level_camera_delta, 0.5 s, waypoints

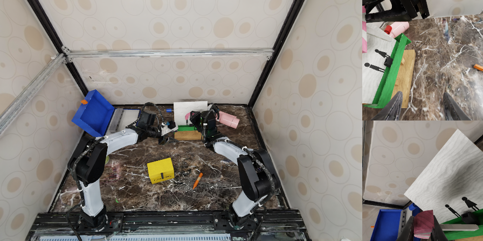R 69 672 599, -32 28 91, 54 84 -7, 22. L -29 743 506, 87 48 15, 10 14 -99, 55. Camera 897, 0 77 64, 100 0 0

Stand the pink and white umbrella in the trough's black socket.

R495497542488498527489 L500500500500500500501
